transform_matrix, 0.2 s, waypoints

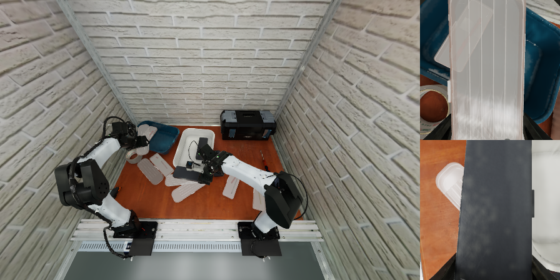R 238 -13 124, 5 44 -90, 99 -15 -2, 69. L 449 379 143, 57 -7 -82, 15 -97 19, 78. Camera -47 -57 800, 63 0 -78, 0 -100 1
right matrix: 0.146 0.988 0.048 0.238 0.886 -0.152 0.439 -0.013 0.441 -0.021 -0.897 0.124; gripper: 0.069
left matrix: 0.807 0.155 0.570 0.449 0.235 -0.970 -0.068 0.379 0.542 0.189 -0.819 0.143; gripper: 0.078

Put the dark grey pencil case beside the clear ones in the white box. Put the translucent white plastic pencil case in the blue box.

right matrix: 0.460 0.843 0.279 0.279 0.728 -0.538 0.425 0.009 0.508 0.007 -0.861 0.143; gripper: 0.043
left matrix: 0.756 -0.221 0.616 0.531 -0.135 -0.974 -0.184 0.375 0.640 0.056 -0.766 0.155; gripper: 0.053
